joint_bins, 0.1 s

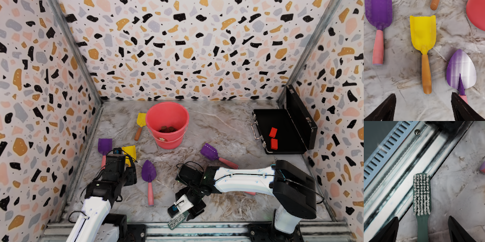R joints 68 102 61 -33 -26 -56, 75 55 56, -29 40 -87, 80 60 1, 66. L joints -6 41 28 -42 -9 -12, 212 307 112, 60 9 -80, 15 -99 0, 70. Camera -138 67 871, 65 -1 -76, -1 -100 0

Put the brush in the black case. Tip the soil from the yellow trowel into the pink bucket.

128 128 128 128 128 128 182 128 128 128 128 129 128 194
